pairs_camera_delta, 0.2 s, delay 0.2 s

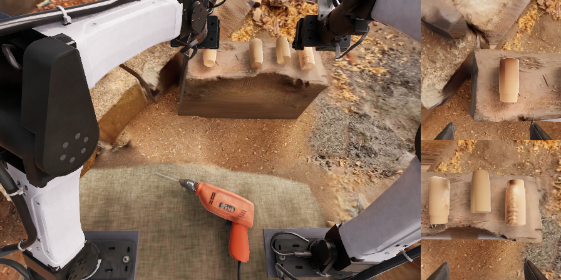R 250 -242 559, 0 -12 99, 100 2 1, 68. L -36 -264 570, 1 -28 96, 100 3 0, 68. Camera 768, 2 -36 -93

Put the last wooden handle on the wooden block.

R: position x=+0 y=+0 z=+0 rotation rx=+0.0 ry=+0.0 rz=-0.1 | L: position x=-3 y=+7 z=-8 rotation rx=-0.5 ry=+0.0 rz=+0.4
